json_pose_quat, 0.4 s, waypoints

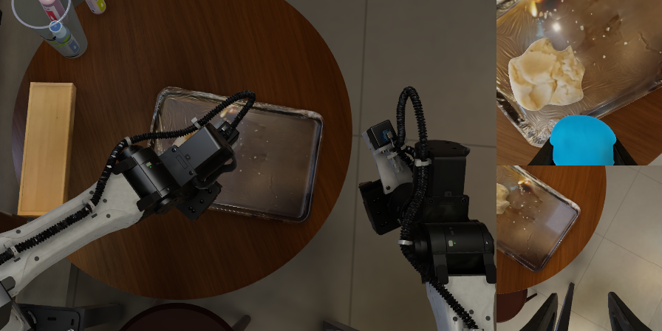R 269 -250 179, 43 23 -87, 48 -88 0, 48. L 257 31 85, 16 -14 -98, -60 -80 2, 44. Camera 103 -68 1091, 19 2 -98, 8 -100 0
{"right": {"position": [0.269, -0.250, 0.179], "rotation": [0.061, -0.937, -0.240, -0.245], "gripper": 0.048}, "left": {"position": [0.257, 0.031, 0.085], "rotation": [0.042, 0.943, -0.315, 0.101], "gripper": 0.044}}

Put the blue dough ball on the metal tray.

{"right": {"position": [0.269, -0.251, 0.179], "rotation": [0.060, -0.937, -0.240, -0.246], "gripper": 0.050}, "left": {"position": [0.313, -0.082, 0.081], "rotation": [0.030, 0.950, -0.297, 0.094], "gripper": 0.037}}
